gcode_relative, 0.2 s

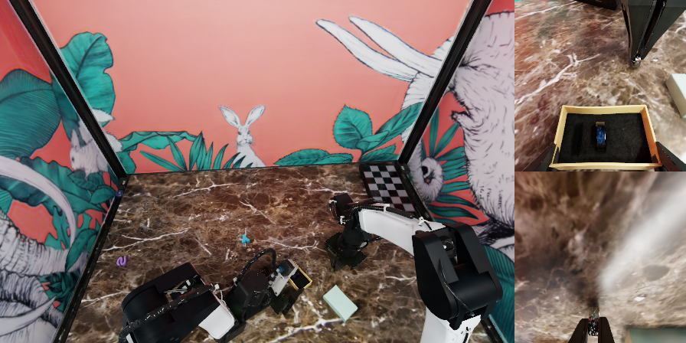R 306 -198 26, -10 15 -98, -82 -57 0, 8. L 270 -61 24, 51 -75 -41, -83 -56 0, 75. Camera -43 24 804, 70 0 -72, -4 -100 -3

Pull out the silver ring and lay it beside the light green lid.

T1 G91 G1 X-0.1 Y0.8 Z0.6 A0.0 B0.1 C0.0 S20.0
T2 G91 G1 X0.0 Y0.0 Z0.0 A0.0 B0.0 C0.0 S74.2
